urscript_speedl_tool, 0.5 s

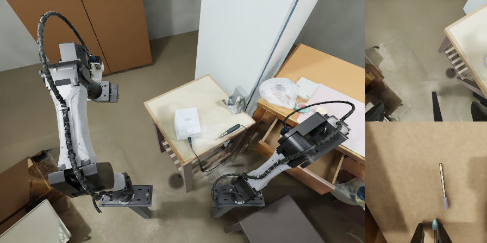R 511 796 339, -4 100 3, 76 1 65, 16. L -278 527 445, -3 88 48, 100 3 2, 93. Camera 835, 1 84 54, 100 -1 0

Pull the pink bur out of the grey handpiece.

speedl(in_tool([0.023, -0.009, -0.082, 0.01, 0.03, 0.36]), a=5) # right
rq_move(211) # right
speedl(in_tool([-0.025, 0.110, 0.019, -0.08, 0.02, 0.17]), a=5) # left
rq_move(202) # left
